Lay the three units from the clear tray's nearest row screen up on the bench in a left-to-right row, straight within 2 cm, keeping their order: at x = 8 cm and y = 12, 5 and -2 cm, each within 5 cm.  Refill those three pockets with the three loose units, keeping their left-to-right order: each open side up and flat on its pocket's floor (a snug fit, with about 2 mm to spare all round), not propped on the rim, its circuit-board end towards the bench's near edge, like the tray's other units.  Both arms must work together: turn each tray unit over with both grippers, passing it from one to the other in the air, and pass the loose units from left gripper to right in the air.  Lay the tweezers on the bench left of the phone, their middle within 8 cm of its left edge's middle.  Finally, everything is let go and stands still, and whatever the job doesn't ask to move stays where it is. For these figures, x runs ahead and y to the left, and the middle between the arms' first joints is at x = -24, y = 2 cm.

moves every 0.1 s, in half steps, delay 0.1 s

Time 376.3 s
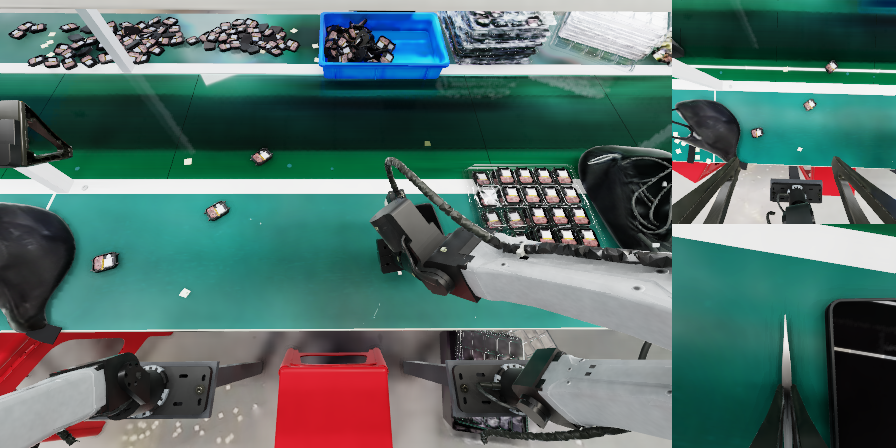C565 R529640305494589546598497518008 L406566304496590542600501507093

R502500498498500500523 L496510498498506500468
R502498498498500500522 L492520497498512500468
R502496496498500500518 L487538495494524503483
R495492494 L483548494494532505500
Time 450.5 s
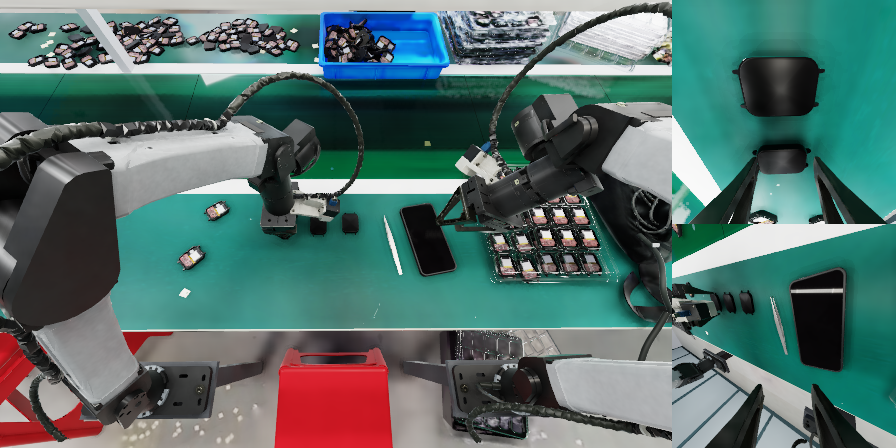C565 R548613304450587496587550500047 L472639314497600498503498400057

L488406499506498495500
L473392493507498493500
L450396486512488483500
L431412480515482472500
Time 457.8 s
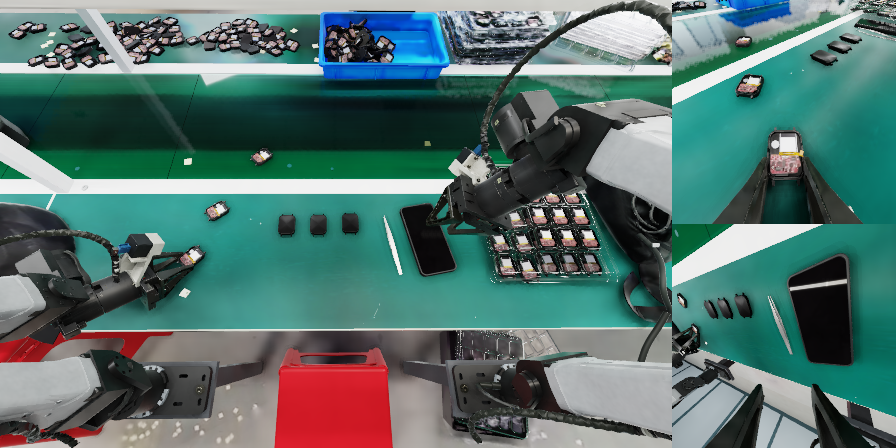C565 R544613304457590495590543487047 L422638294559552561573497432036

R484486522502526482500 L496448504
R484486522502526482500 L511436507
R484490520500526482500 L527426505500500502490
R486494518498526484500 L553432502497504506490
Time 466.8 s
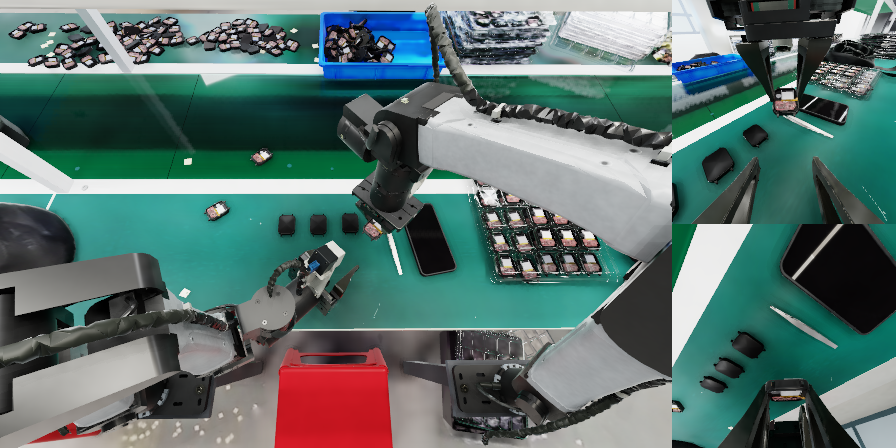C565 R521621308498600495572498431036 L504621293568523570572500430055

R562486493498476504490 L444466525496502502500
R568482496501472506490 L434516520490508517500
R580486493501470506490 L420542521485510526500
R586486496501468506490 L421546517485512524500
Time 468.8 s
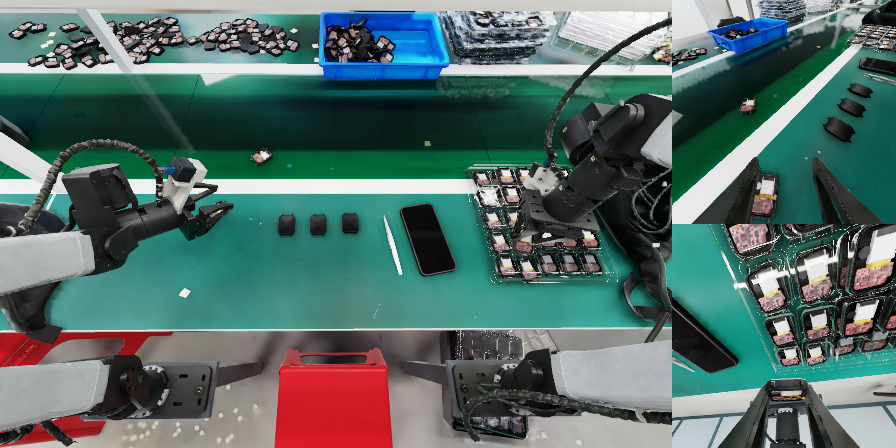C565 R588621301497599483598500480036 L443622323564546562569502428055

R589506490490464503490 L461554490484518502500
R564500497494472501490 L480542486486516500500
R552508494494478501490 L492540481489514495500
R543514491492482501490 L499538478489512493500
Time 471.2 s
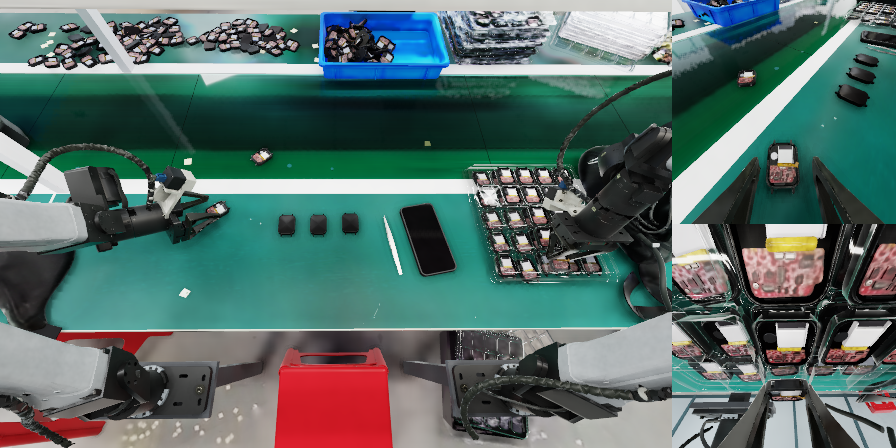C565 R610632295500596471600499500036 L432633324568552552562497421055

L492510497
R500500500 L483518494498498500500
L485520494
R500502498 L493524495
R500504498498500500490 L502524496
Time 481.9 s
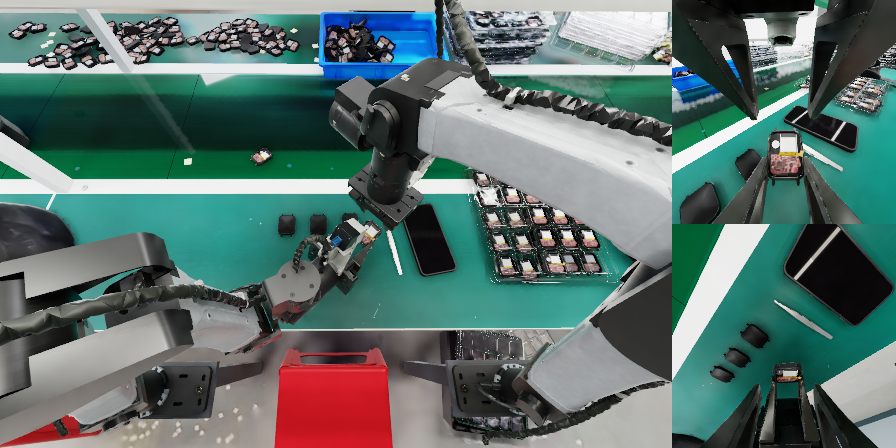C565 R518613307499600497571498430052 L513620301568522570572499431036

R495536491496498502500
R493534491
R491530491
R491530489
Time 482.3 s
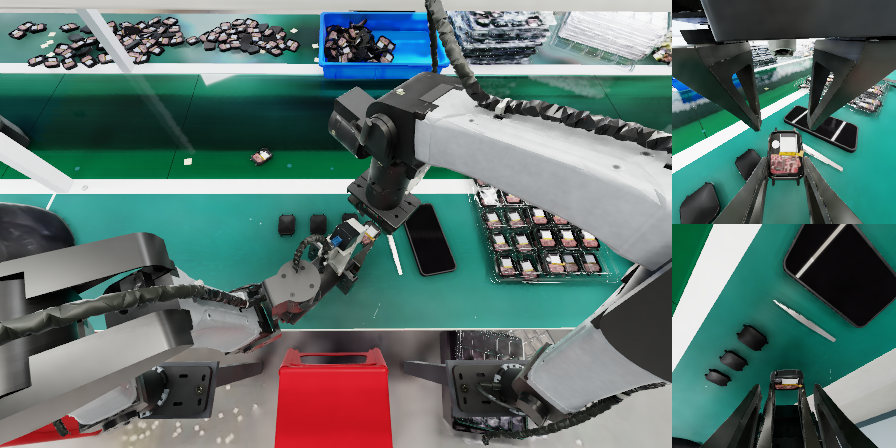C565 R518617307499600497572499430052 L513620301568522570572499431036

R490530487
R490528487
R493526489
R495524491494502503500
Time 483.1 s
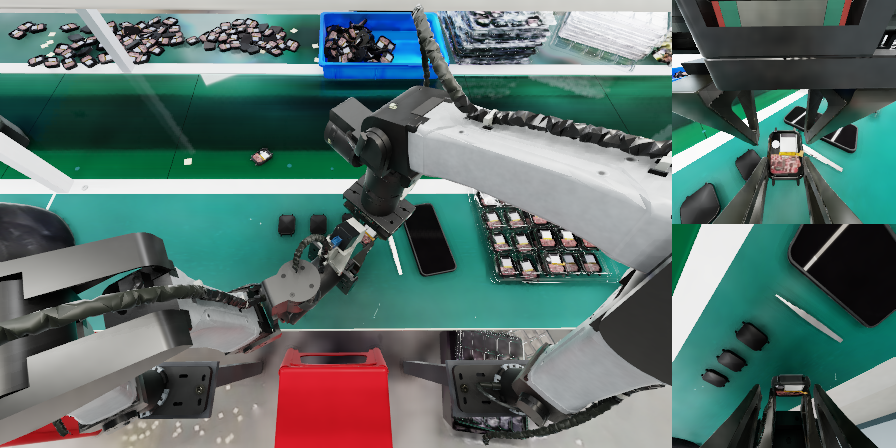C565 R516619306498600498573500431052 L513620301568522570572499431036

R499518490494502501500
R501516492
R499512494
R500508498
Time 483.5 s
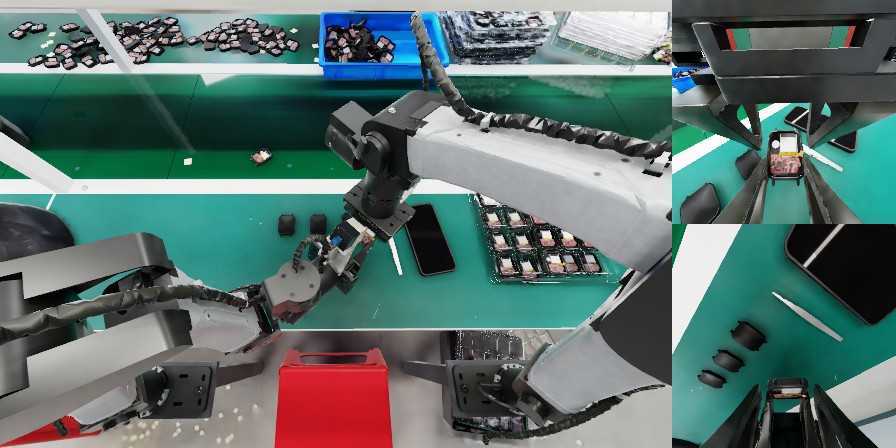C565 R516621305497600496572499431052 L513620301568522570572499431036

R500506500
R500506500
R502506500
R502504500
R502504500
R502504500
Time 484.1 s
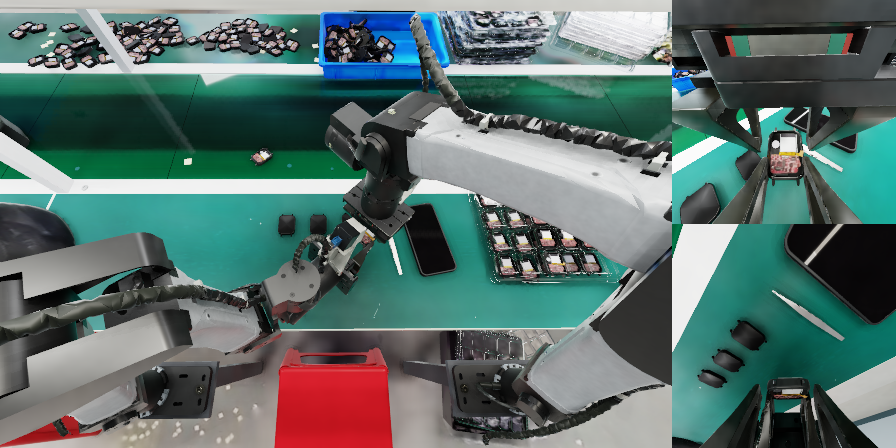C565 R516621305497600496572499430052 L513620301568522570572499431036

hold
hold
hold
hold
R502500500500500500476
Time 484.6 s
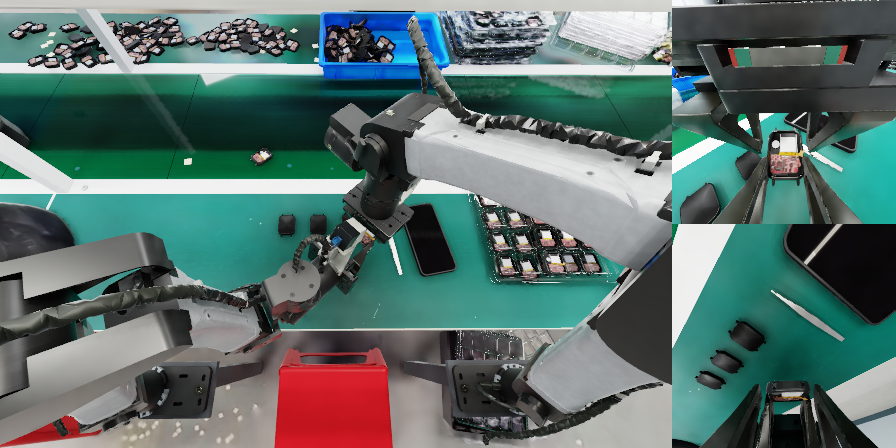C565 R516621305497600495572499430052 L513620301568522570572499431036

R502500500500500500476
R502500500500500500460
R502500500500500500464
R502500500500500500465 L500500498500500500519
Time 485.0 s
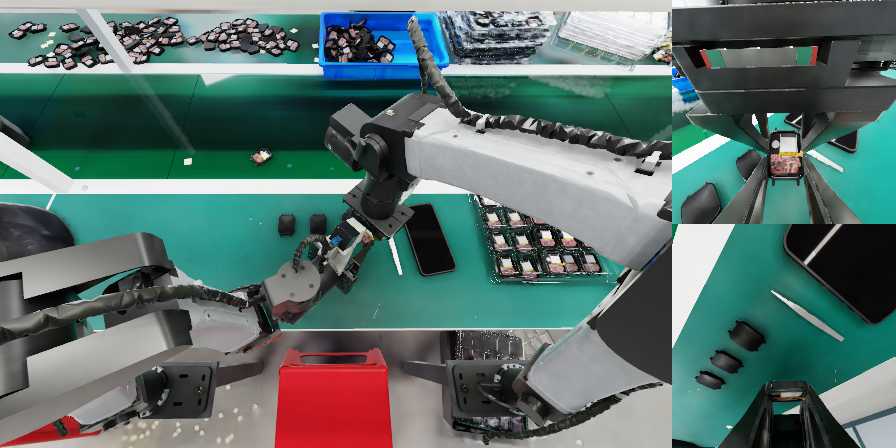C565 R516621305497600495572499430036 L513620301567522571573499431036

R500500500500500500465 L500500498500500500519
L493502493500500500517
L486504487
R505496507 L475510477
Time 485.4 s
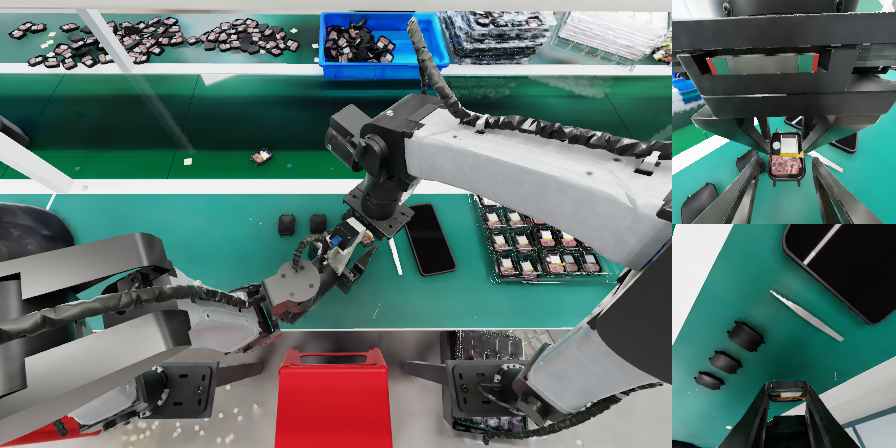C565 R516622304498600495572498430036 L513620301567521571573499431054

R509492511 L464516466
R519486522 L453520455
R528482529 L446518448
R543482523500492502490 L447486480
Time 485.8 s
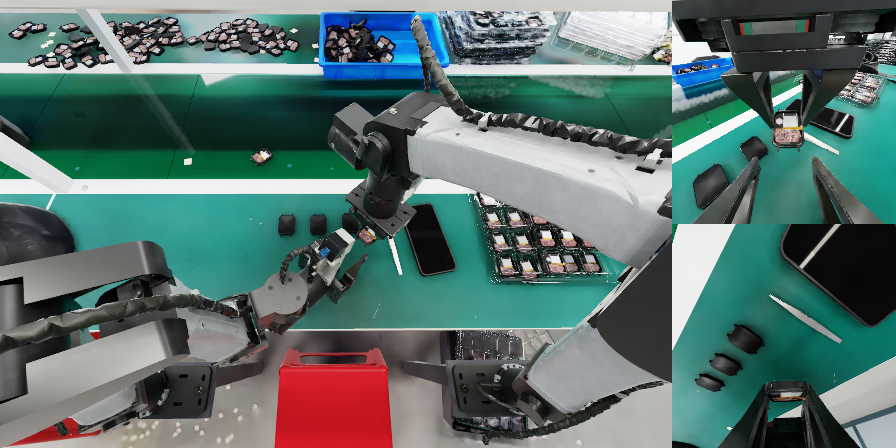C565 R517622305498600495571498430036 L509622297568523570572499431054

R552484514500486502490 L453454515500498498500
R551488502500482502490 L466438536
R560484493500478504490 L459468547494502505500
R566478494501474506490 L457518547488506517500
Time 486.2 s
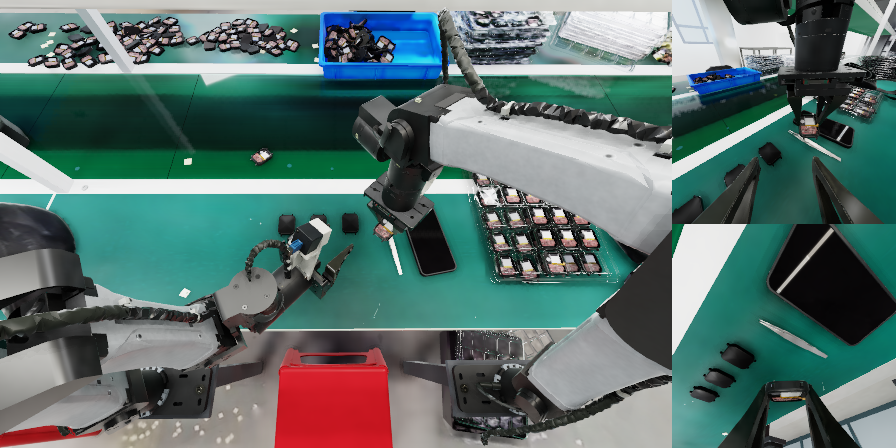C565 R526622308499600492573495432036 L501611299566515573574496433054

R576478495503472508490 L452544554483508524500
R554480500503476508490 L472536533486512520500
R554482496503474508490 L477530531488514516500
R558484497503472508490 L474530537488514516500
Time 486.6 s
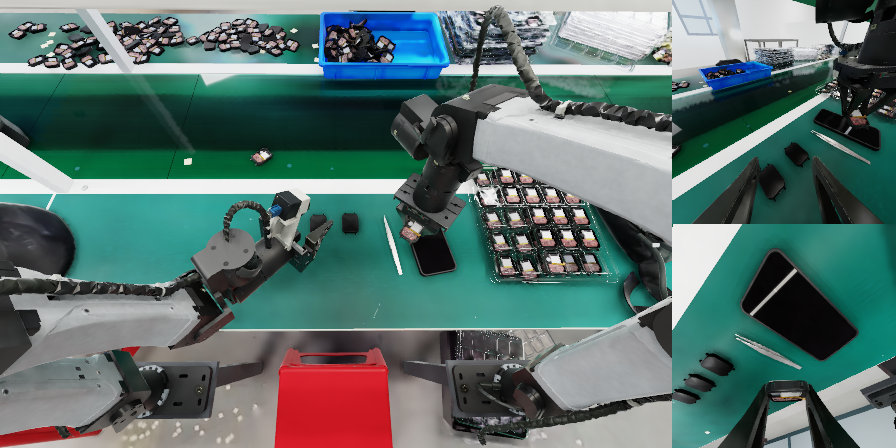C565 R538622307499599490578495438036 L492612310564523574576497435054

R572486492501470506490 L464534552488512516500
R558482499503476506490 L472528537489512513500
R556482498503474506490 L478532533489514513500
R562484495503472506490 L474540537487514514500
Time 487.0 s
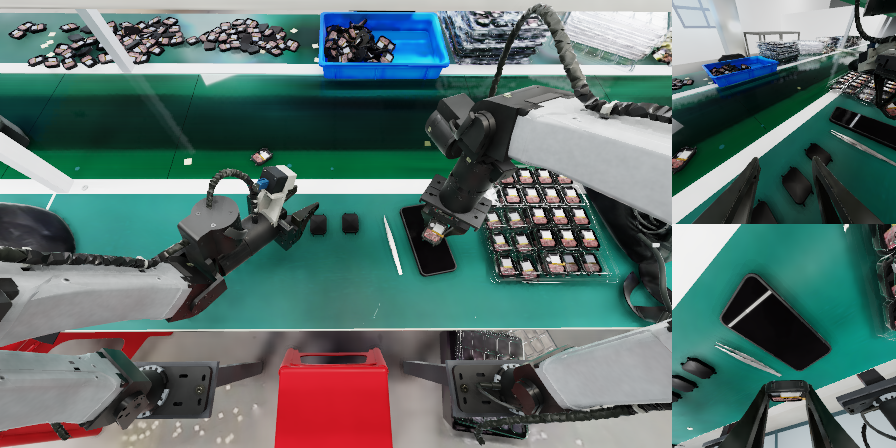C565 R548622306498599488583495444036 L486612319563527573576497435054

R575486489501470506490 L464544552485512514500
R560484493502476504490 L472546537485510514500
R558486493502472504490 L476550533485512514500
R561486491502470504490 L472552535483514514500
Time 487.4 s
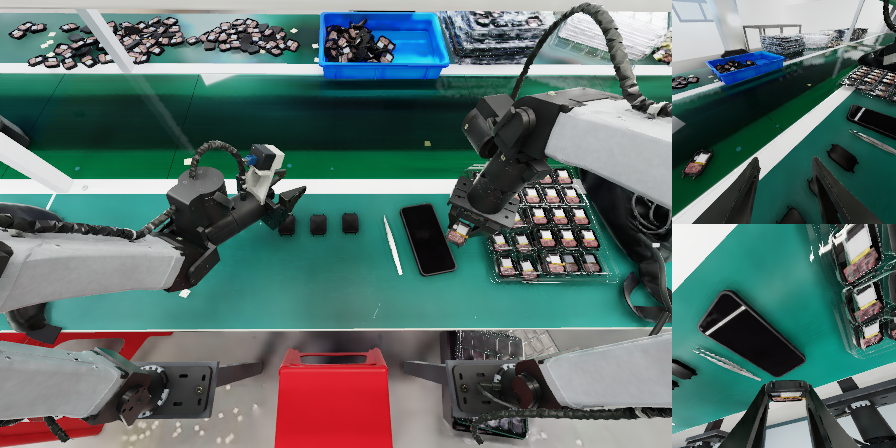C565 R559621305497599487588496452036 L479614329563531571575499434054

R577488489500468504490 L462552553483512514500
R564486493502474502490 L468546538485510512500
R561486491502472502490 L473550531483512512500
R565486490500470502490 L474554533481512512500
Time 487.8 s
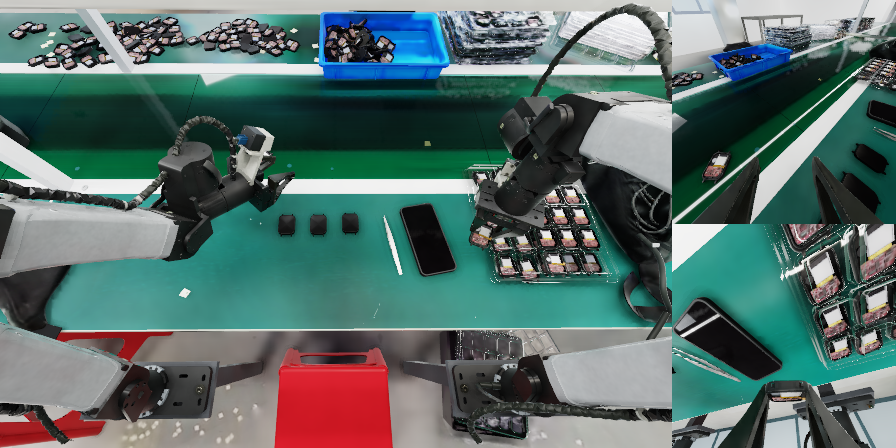C565 R569622305496599486591498459036 L473615338562536570575500434054

R579486489500468502490 L464556551481510512500
R563486491502474500490 L468550536483508510500
R561488491500470500490 L469554532483510510500
R564488493500468502490 L469558532481512510500
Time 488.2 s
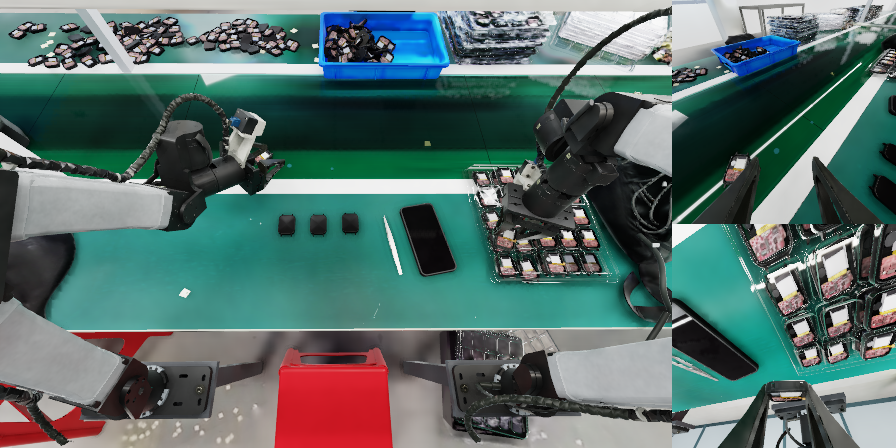C565 R580622303496599484594498467036 L467618347561540568575501433054

R579488491500468502490 L459562549481510510500
R566488496500474500490 L468558534481508508500
R564490499500472500490 L472562523481510506500
R570492500498470502490 L476566519481510506500
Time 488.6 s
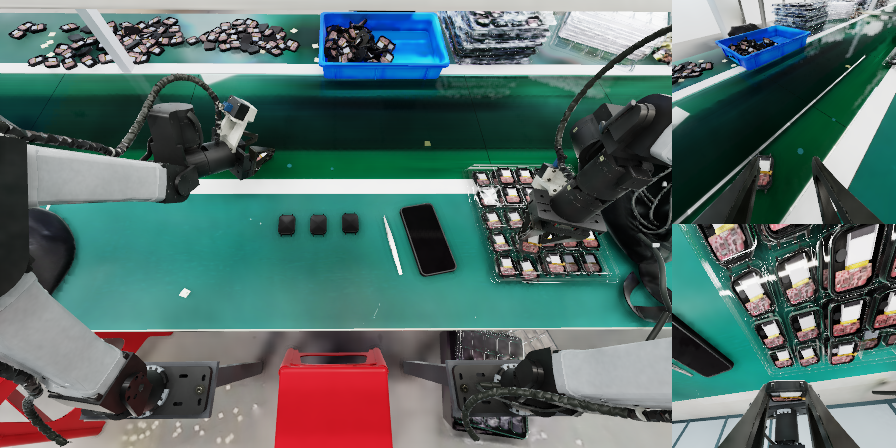C565 R592621301497598483597499478036 L459621357560545566574501433054

R584494498498470502490 L469570530481510506500
R594498495496470502490 L468574520483508506500
R590500494494468501490 L476576505484508504500
R586500492494468501490 L487576491486508502500
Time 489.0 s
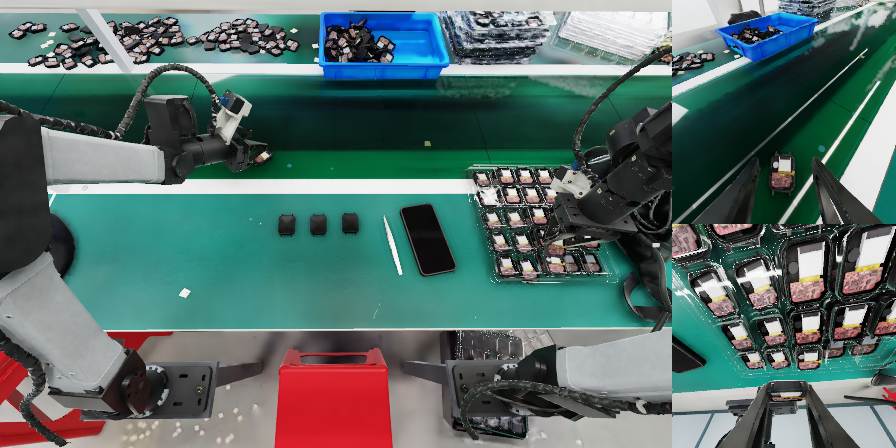C565 R604622300497598481599500487036 L454625364559550564573501432054

R560498495496474500490 L497564488488508501500
R549504492494480501490 L501546490490508499500
R543512493492484501490 L505532491494506499500
R541518493492488501490 L505526493494506499500
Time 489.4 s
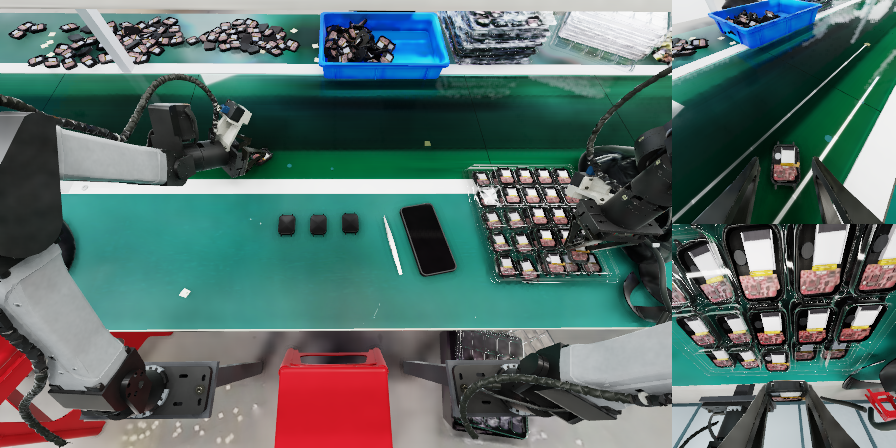C565 R614624298499597477600500495036 L452631364559552562573500431054

R541516491492492499490 L505530491492506499500
R534508498496492498490 L505530491492506499500
R525506503500492498490 L503528490492504499500
R519508508502494498490 L501522490494502499500
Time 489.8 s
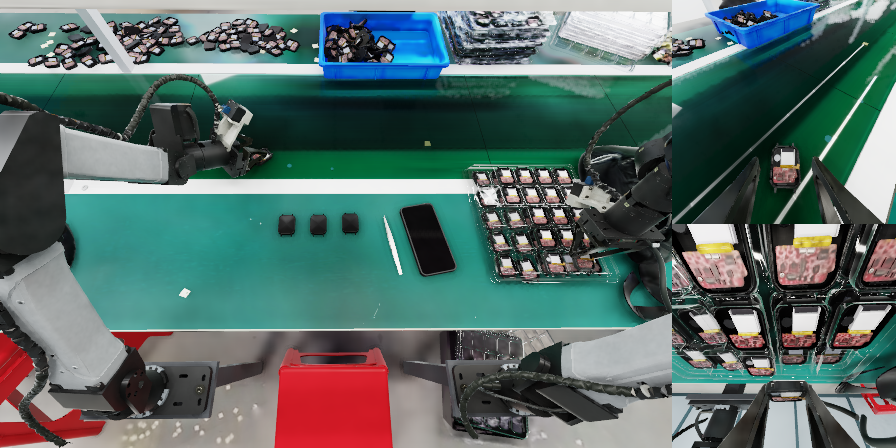C565 R619628295498596472600501498036 L453632364560552561571499430054

R515510506 L499512494
R513514505500496498490 L500506496
R510516501 L500504496
R510518499496498498490 L500504496
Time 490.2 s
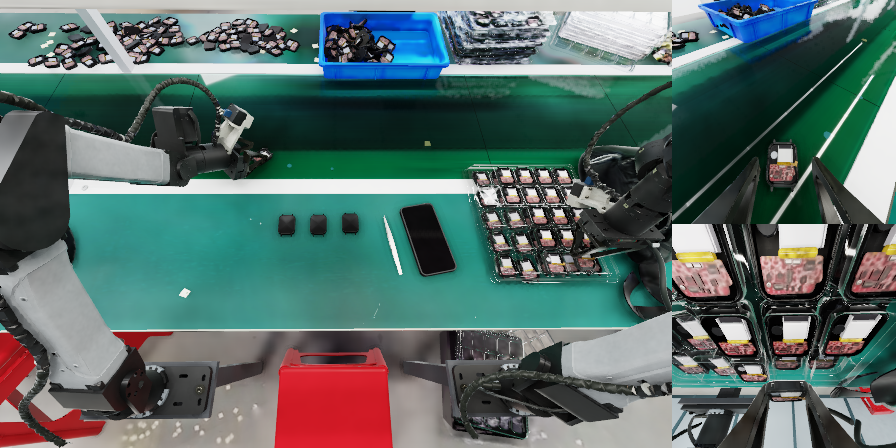C565 R620630296500596472600500499036 L453634363561553559571498429054

R508516497 L500504498
R506510497 L500504498
R504504498 L500504498
R502502498 L500504498
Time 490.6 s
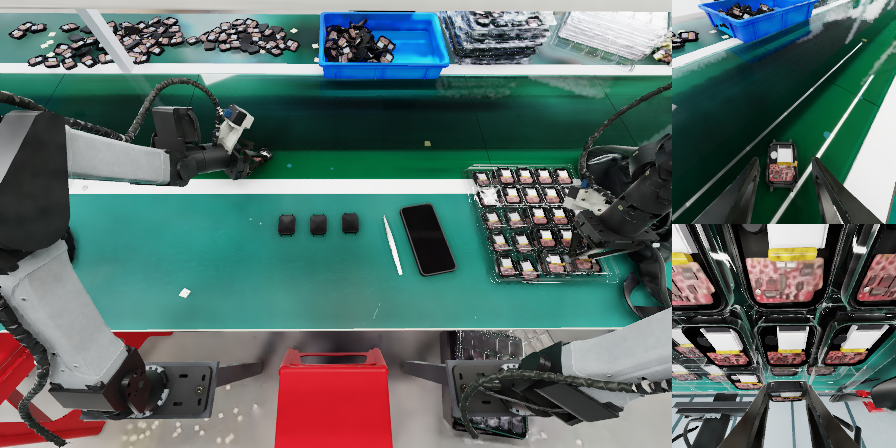C565 R621632296501596471600499499036 L453634363561553559571498429054

L500502498
hold
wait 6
R500500498 L492510499
R502500498 L486520498
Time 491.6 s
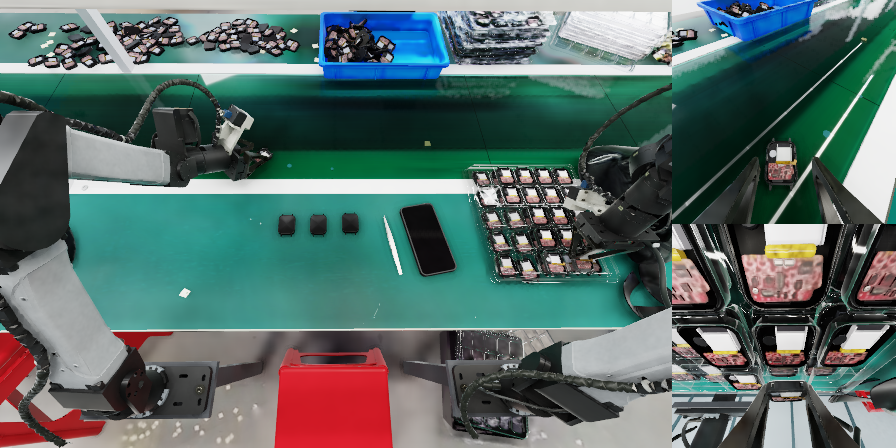C565 R621632296501596471600499500036 L453634363561553559571497429054

L486520498
R502502498 L492522499
R500504498 L500518500
R500504498498498502490 L502512502
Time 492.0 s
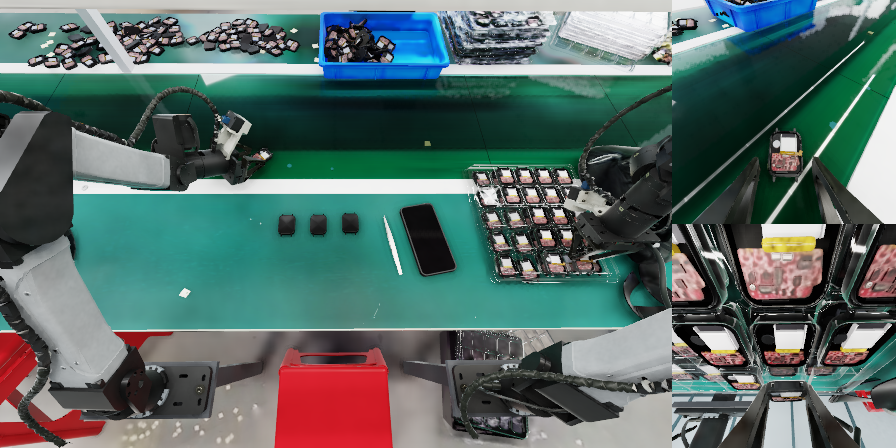C565 R621632295500595470600500500036 L450638362560554559572496431054

R500506500 L502510502
R500506500 L502506502
R500506500498500502490 L502504502
R500506500 L502504500
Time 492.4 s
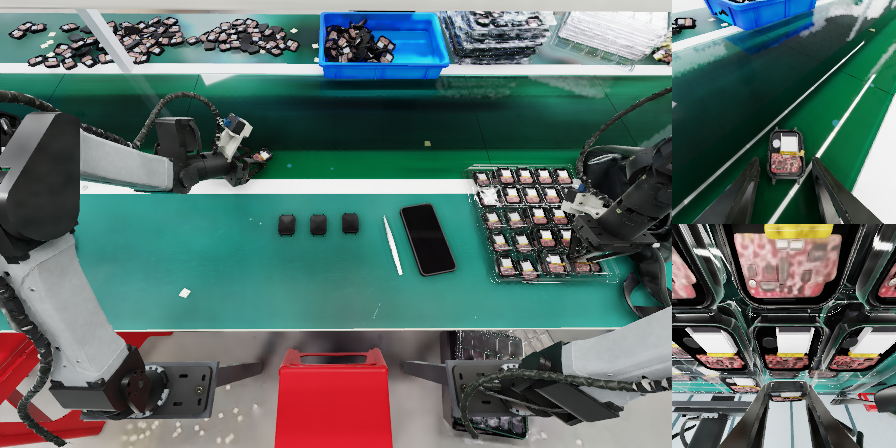C565 R621633295500595469600501501036 L450640362560553560572497430054

R500508500 L502504498
R500506500498500502490 L502504498
R500508500 L502504498
R500508500496500502490 L502504498
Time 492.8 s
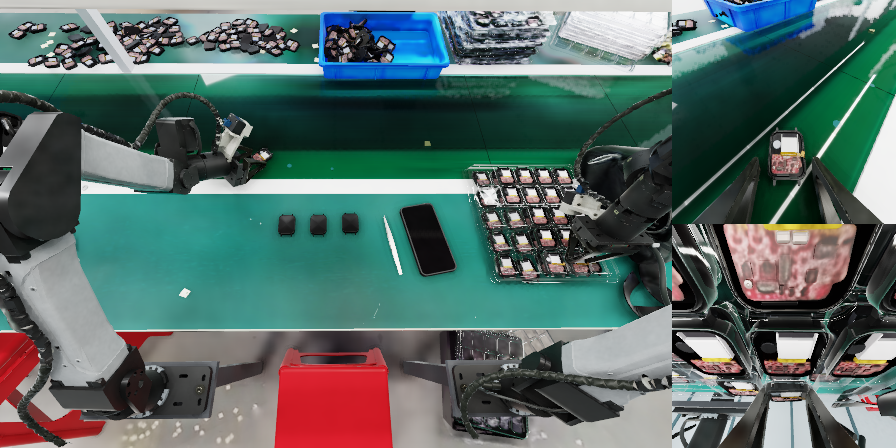C565 R621635294499595468600502501036 L451640363560553560571498430054

R500506502 L502504498
R500504502 L502504498
L500504498
hold
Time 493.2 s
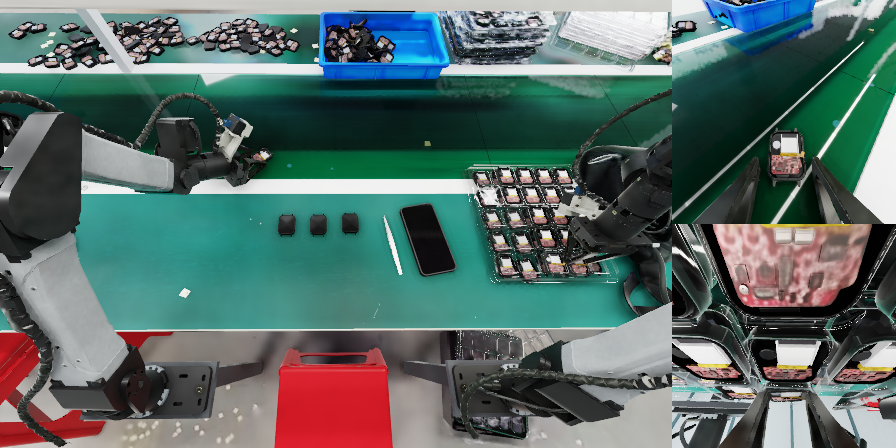C565 R621635294498594467600502501036 L451640363561553560571498430054

hold
hold
hold
hold
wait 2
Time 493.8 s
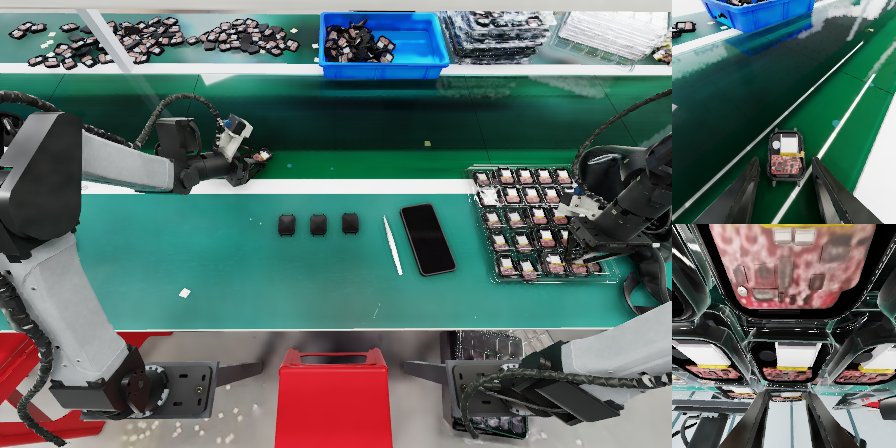C565 R621635294498594466600503501036 L451640362561553560571498429054

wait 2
R500500500500500500514 L500502498498500500473
R500500498500500500506 L502502498500500500473
R500496498500500500505 L502502498500500500460
R500490498 L502502498500500500464
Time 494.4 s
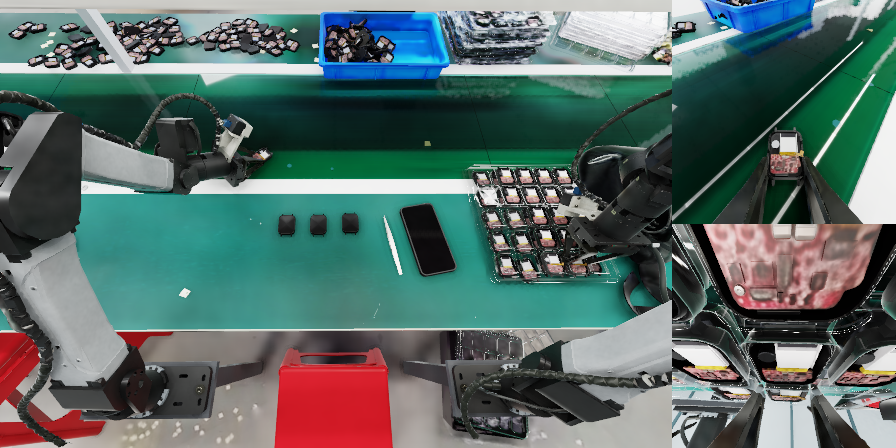C565 R621636294498594466600503501045 L451640362561553560571498429037

R498484498 L502498498500500500464
R498480498 L502492498500500500464
R498468498 L502482498
R498456500 L502470498
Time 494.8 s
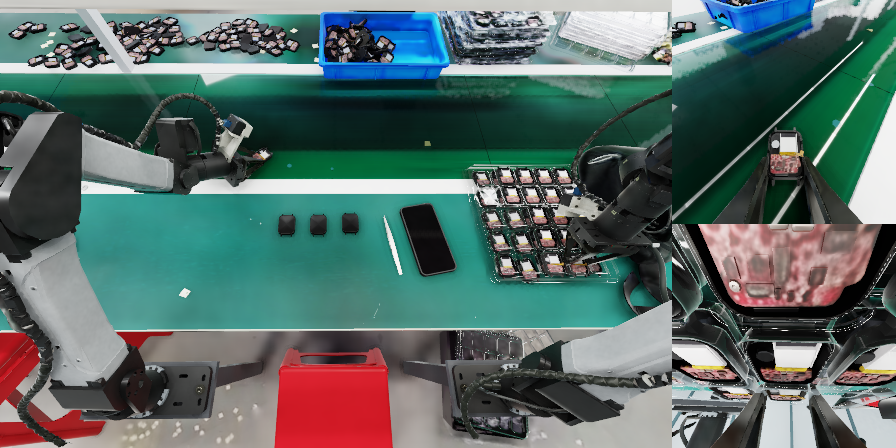C565 R621635294498594465600503501042 L451640362561553560571498429036

R500440504 L502456498
R500428504 L502440500
R478416505 L513418490
R456408505506504497500 L522396485508500499490
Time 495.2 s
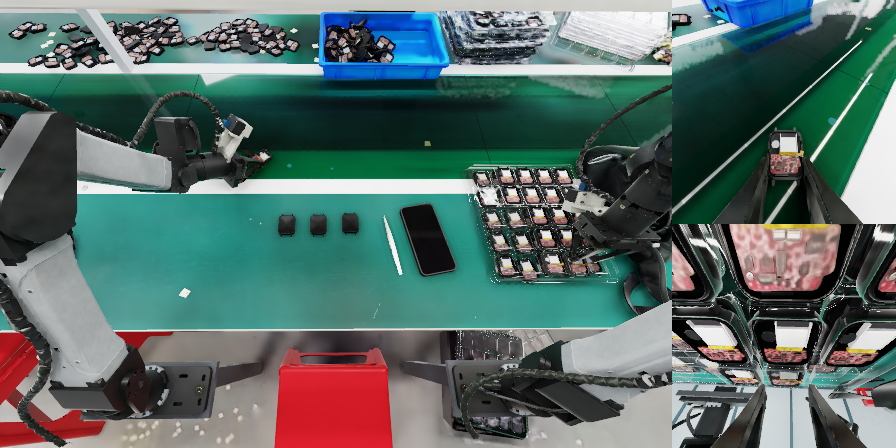C565 R621631294497593464600503501042 L451639361561555557571495429036

R432414506508510497500 L537390474514498498490
R415424512510516497500 L548396460518498496490
R407436513512522497500 L553412454518496496490
R403448511512526497500 L551426454521496494490
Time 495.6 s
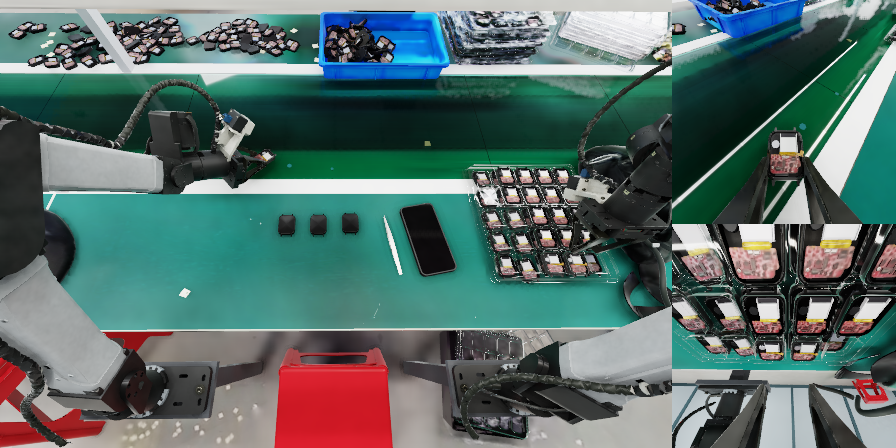C565 R613622296499594466600501500042 L456631353562556555570493429036

R398458508512530497500 L550426460525494493490
R398464506512532499500 L550424464529492491490
R400468507514534498510 L552424466533492488490
R400470509514536496510 L552424466535490488490
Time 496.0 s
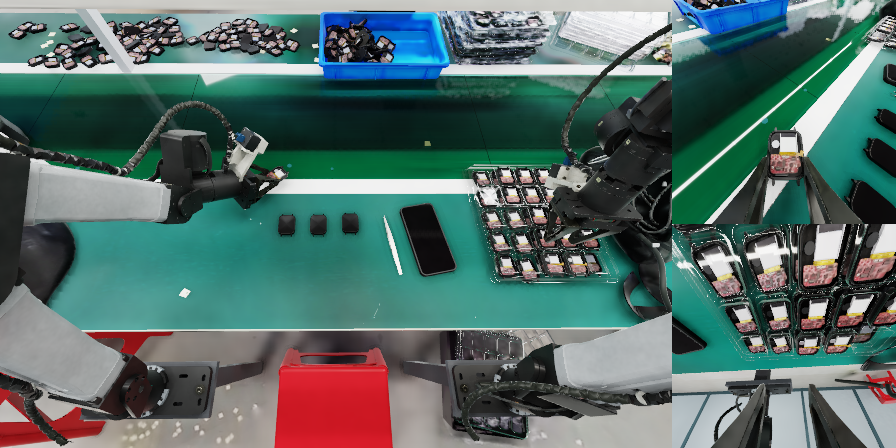C565 R599618299498595469600499491044 L465630340563555554569491428036

R400470509514536496506 L552426466535490486490
R401472511516536496500 L553424468537490486490
R402474509516536498500 L553420470538488484490
R403474511518538498500 L553420470538488482490
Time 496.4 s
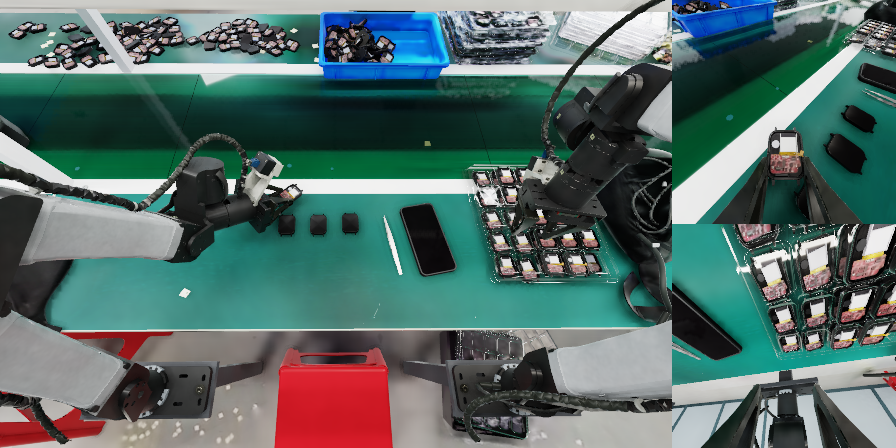C565 R586616301498596473598497481051 L473631329564553556569492428036

R403474515518538498500 L553420470536488480490
R403474517518538498500 L553418470536488480490
R406474519518538498500 L551418470536486478490
R406472523520538498500 L553418468535486476490
